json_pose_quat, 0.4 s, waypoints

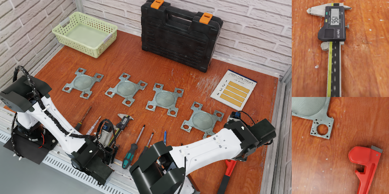R 197 -397 121, 41 8 -91, 18 -98 0, 55. L 83 4 19, 76 -3 -65, -4 -100 0, 64. Camera -236 -295 882, 55 25 -80, 42 -91 0
{"right": {"position": [0.197, -0.397, 0.121], "rotation": [0.020, -0.973, -0.086, -0.213], "gripper": 0.055}, "left": {"position": [0.083, 0.004, 0.019], "rotation": [0.008, 0.908, -0.018, 0.419], "gripper": 0.064}}

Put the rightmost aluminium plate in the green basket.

{"right": {"rotation": [0.020, -0.973, -0.086, -0.214], "gripper": 0.056}, "left": {"position": [0.116, -0.028, 0.085], "rotation": [0.064, 0.905, -0.136, 0.398], "gripper": 0.065}}
